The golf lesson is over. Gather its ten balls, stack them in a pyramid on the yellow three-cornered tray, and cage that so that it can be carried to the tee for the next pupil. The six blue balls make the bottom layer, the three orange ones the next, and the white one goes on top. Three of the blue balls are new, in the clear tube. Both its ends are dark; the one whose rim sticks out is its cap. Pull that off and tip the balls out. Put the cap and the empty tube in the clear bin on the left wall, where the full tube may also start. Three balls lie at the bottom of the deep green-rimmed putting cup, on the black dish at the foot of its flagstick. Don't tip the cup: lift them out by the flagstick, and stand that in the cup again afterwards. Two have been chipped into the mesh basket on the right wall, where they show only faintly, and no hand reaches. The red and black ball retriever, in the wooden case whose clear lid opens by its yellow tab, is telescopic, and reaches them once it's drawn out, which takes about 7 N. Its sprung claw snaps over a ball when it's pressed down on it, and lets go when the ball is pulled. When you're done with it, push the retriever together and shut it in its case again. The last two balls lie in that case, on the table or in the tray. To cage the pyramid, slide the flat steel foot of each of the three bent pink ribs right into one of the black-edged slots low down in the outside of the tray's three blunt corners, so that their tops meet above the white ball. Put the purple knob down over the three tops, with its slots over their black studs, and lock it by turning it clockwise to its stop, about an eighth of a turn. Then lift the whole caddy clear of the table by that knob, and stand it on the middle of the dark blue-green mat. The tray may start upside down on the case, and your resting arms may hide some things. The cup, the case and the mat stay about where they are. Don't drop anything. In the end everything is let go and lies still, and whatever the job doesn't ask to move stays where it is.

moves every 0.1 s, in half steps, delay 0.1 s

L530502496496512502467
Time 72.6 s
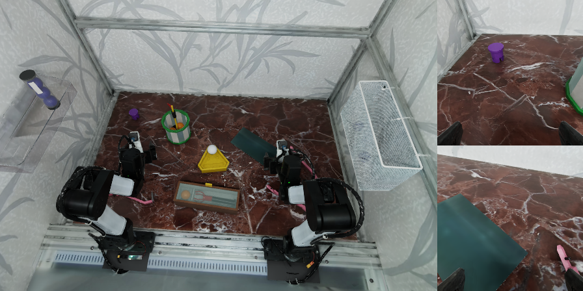C560 R570728379500542591599488505091 L422724389483533593599507515084

L562504492492524507467
L568504491492526507483
L576498491493530509500
L578498490493532509500
L570496493495528508500
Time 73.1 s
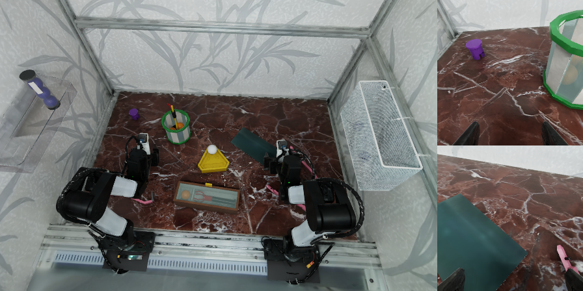C560 R570728379500542591599488505091 L433726387496538592599512500059

L576494497495530508500
L582492496493532511500
L574490497495530508500
L578492494495532508500
L580496490493532509500
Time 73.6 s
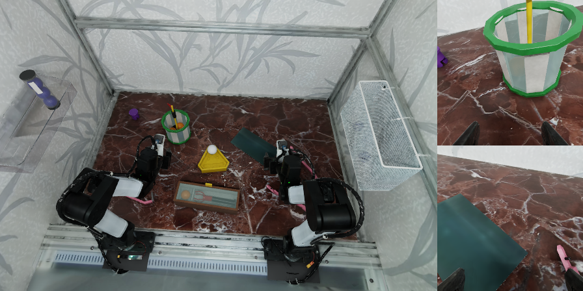C560 R570728379500542591599488505091 L448727385511543590597516480059

L574496491493530509500
L578496492493532509500
L580500490491534509500
L574500491491530509500
L579506488489532509500
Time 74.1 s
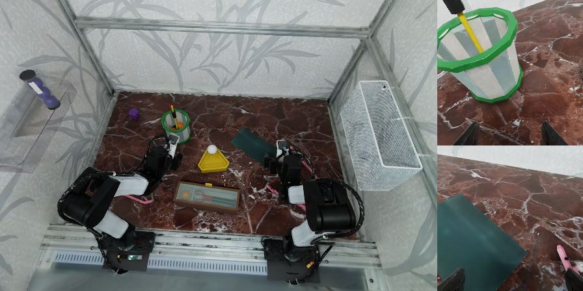C560 R570728379500542591599488505091 L463726384527547584590519460059

L581512486487534511500
L571514487489530511500
L575510487489532511500
L571510487489532511500
L571508487491530509500
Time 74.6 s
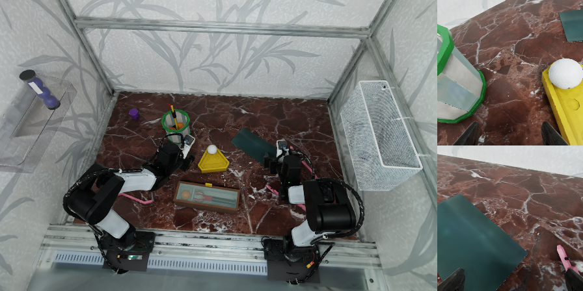C560 R570728379500542591599488505091 L477727382539554575580521443059

L549508488492522507500
L541510487492520507500
L537508491492518507500
L540504493494518506500
L538502493496516504500
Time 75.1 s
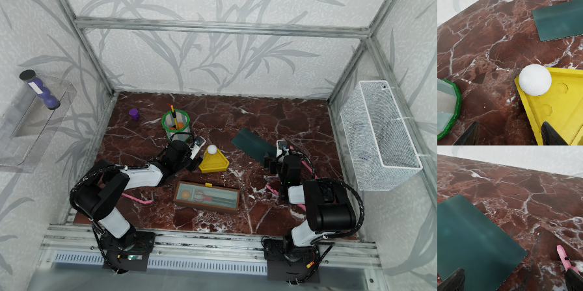C560 R570728379500542591599488505091 L486728381545558567572521433059

L531504492496514504500
L528504494496512502500
L526502496496512502500
L526500496496512502500
L526500496496512502500
